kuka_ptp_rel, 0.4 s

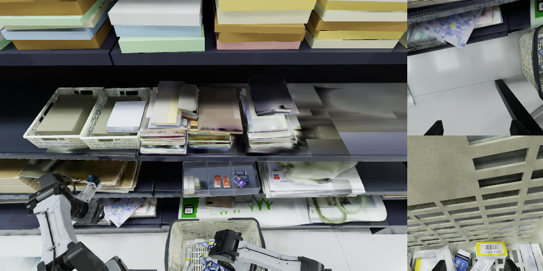R joints 68 193 63 70 46 62, 213 -105 -334, 80 7 -60, -5 -98 -18, 53. L joints 40 73 58 -68 10 49, 192 430 125, 21 -5 -98, -18 -98 1, 62. Camera -83 35 882, 65 0 -76, 0 -100 0

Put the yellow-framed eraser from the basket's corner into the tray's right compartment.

R: PTP_REL {A1 -0.26, A2 1.55, A3 1.15, A4 -1.04, A5 -0.81, A6 0.65}
R: GRIP(53.9)
L: GRIP(61.4)
